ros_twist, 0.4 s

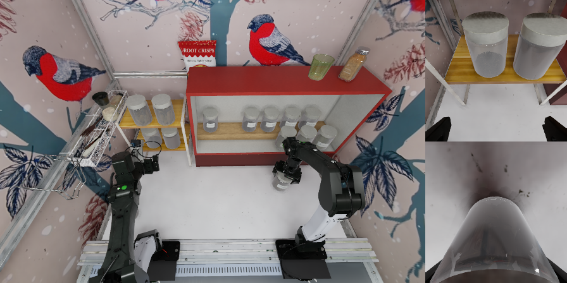R 306 -301 77, -2 -1 -100, -50 -86 1, 80. L 321 354 256, 90 0 -44, 0 -100 0, 92. Camera -123 66 883, 65 0 -76, -1 -100 0

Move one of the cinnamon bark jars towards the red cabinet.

right_twist: {linear: {x: -0.001, y: 0.000, z: 0.003}, angular: {x: 0.00, y: 0.00, z: 0.00}}
right_gripper: {position: 0.076}
left_twist: {linear: {x: 0.000, y: 0.000, z: 0.000}, angular: {x: 0.00, y: 0.00, z: 0.00}}
left_gripper: {position: 0.092}
